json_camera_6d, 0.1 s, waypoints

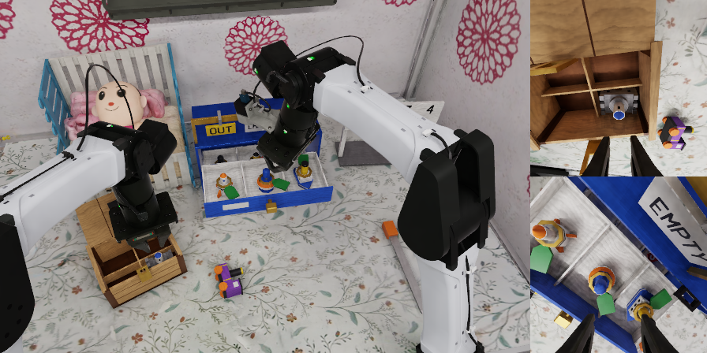R 29 -35 781, -16 44 89, 60 -67 44, 45. L -202 121 747, 0 67 74, 91 -31 28, 21. Camera 745, 0 -66 -76
{"right": {"position": [0.029, -0.035, 0.781], "rotation": [-0.786, -0.599, 0.154, 0.598, -0.672, 0.437], "gripper": 0.045}, "left": {"position": [-0.202, 0.121, 0.747], "rotation": [-0.418, -0.674, 0.609, 0.908, -0.313, 0.277], "gripper": 0.021}}

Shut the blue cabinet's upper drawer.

{"right": {"position": [0.017, -0.046, 0.772], "rotation": [-0.554, -0.832, -0.008, 0.802, -0.537, 0.260], "gripper": 0.046}, "left": {"position": [-0.203, 0.121, 0.746], "rotation": [-0.425, -0.672, 0.606, 0.905, -0.320, 0.280], "gripper": 0.021}}
